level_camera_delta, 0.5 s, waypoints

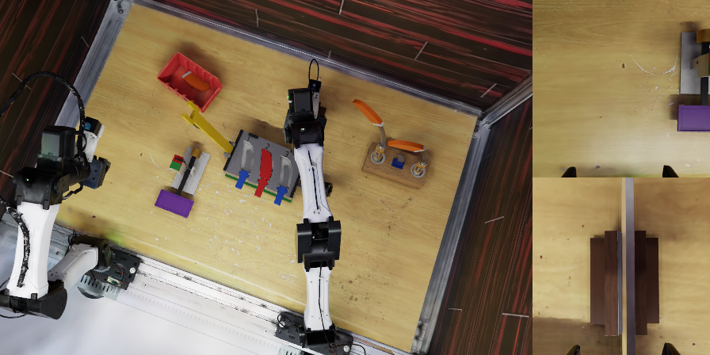R 109 1355 447, 14 89 44, 96 -1 -27, 48. L -401 1206 296, 14 91 39, 94 0 -34, 50. Camera 1469, 0 98 21, 100 0 0

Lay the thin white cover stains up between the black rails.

R500501498500500501452 L500500500500500500500
